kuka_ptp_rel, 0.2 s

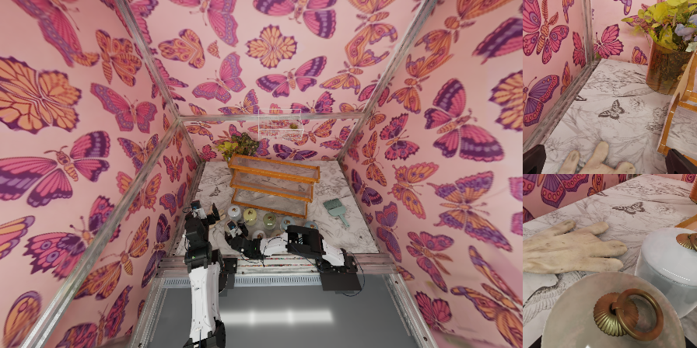R joints 83 132 77 27 40 18, 175 244 55, 72 59 -36, 64 -77 1, 76. L joints 14 15 25 -26 0 1, 220 359 225, 93 24 -27, 24 -97 -1, 93. Camera -114 70 893, 63 0 -77, -1 -100 -1

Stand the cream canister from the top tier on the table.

R: PTP_REL {A1 0.10, A2 -0.82, A3 0.06, A4 -1.10, A5 0.56, A6 0.26}
R: GRIP(62.1)
L: PTP_REL {A1 0.64, A2 0.07, A3 -0.01, A4 0.06, A5 0.74, A6 0.17}
L: GRIP(94.4)
